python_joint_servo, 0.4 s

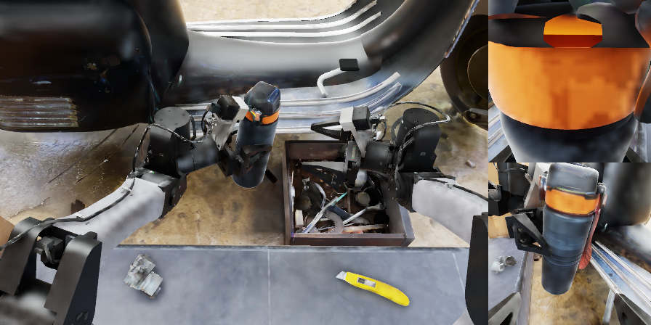R joints 2 102 56 28 -73 -16, 399 -91 206, 25 96 -8, 97 -25 -3, 92. L joints -18 98 58 26 41 6, 419 21 211, 49 -85 -20, -86 -51 6, 73. Camera -17 25 807, 53 2 -85, 2 -100 -2
right.servo_j([0.039, 1.772, 0.973, 0.490, -1.270, -0.282])
right.gripper.move(0.092)
left.servo_j([-0.312, 1.706, 1.004, 0.453, 0.721, 0.102])
left.gripper.move(0.073)

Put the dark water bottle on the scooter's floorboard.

right.servo_j([0.053, 1.873, 1.000, 0.678, -1.330, -0.178])
left.servo_j([-0.361, 1.736, 0.963, 0.770, 0.666, -0.008])
left.gripper.move(0.031)
